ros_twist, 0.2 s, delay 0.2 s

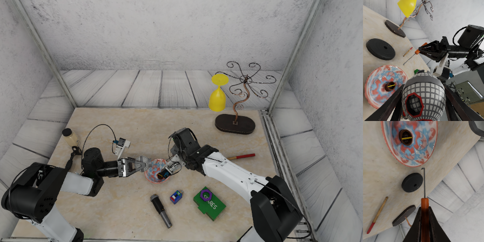R 343 -61 163, 61 27 -75, 44 67 60, 13. L 285 87 157, 19 -98 -6, -56 -15 81, 64. Camera -131 -80 895, 66 2 -75, 2 -100 -1

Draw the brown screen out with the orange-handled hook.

right_twist: {linear: {x: -0.010, y: -0.091, z: -0.011}, angular: {x: 0.26, y: 0.64, z: -0.16}}
right_gripper: {position: 0.000}
left_twist: {linear: {x: 0.000, y: 0.000, z: 0.000}, angular: {x: 0.00, y: 0.00, z: 0.00}}
left_gripper: {position: 0.054}
